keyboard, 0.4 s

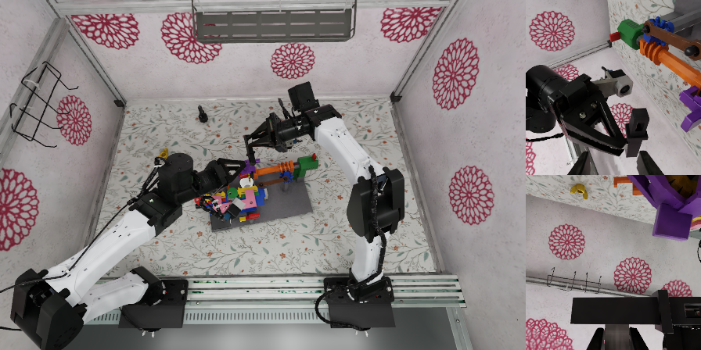R -39 661 429, -91 41 -8, 17 19 -97, 15. L -74 647 336, 76 34 55, -44 89 6, 35. Camera 905, -1 90 44, 100 2 0

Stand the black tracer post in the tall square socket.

R> a2 r4 s9 k1 q1 j1 x15 L> r1 x1
